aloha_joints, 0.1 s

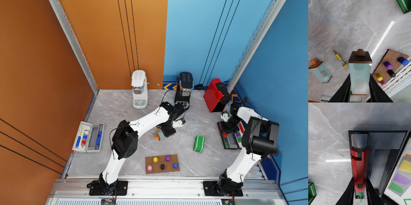R joints -18 110 76 -56 0 -17, 324 -413 34, -1 1 -100, -3 -100 -1, 24. L joints -49 122 112 -77 0 18, 277 -11 108, 2 -2 -100, -92 -39 -1, 37. Camera -123 59 877, 64 1 -76, 1 -100 0
[-0.863, 2.129, 1.950, -1.350, -0.003, 0.308, 0.39, -0.322, 1.912, 1.319, -0.978, -0.007, -0.290, 0.26]

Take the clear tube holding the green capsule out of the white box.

[-0.929, 2.208, 2.097, -1.437, 0.001, 0.346, 0.00, -0.324, 1.899, 1.309, -0.976, -0.003, -0.292, 0.01]
